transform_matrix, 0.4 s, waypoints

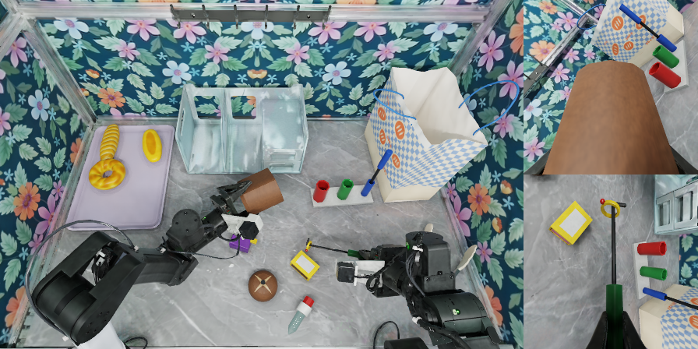R 210 -242 159, 59 31 -75, 80 -7 60, 14. L 357 12 166, 64 -77 1, -42 -35 -84, 73. Camera -5 -2 853, 53 -1 -85, 0 -100 1
right matrix: -0.132 0.800 0.586 0.210 0.950 -0.067 0.305 -0.242 0.283 0.596 -0.751 0.159; gripper: 0.014
left matrix: -0.648 -0.416 0.639 0.357 -0.532 -0.354 -0.770 0.012 0.546 -0.838 0.008 0.166; gripper: 0.073

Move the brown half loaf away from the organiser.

right matrix: -0.108 0.809 0.577 0.210 0.956 -0.074 0.283 -0.244 0.271 0.583 -0.766 0.154; gripper: 0.000
left matrix: -0.129 -0.572 0.810 0.388 -0.432 -0.703 -0.565 -0.014 0.892 -0.423 -0.157 0.135; gripper: 0.063
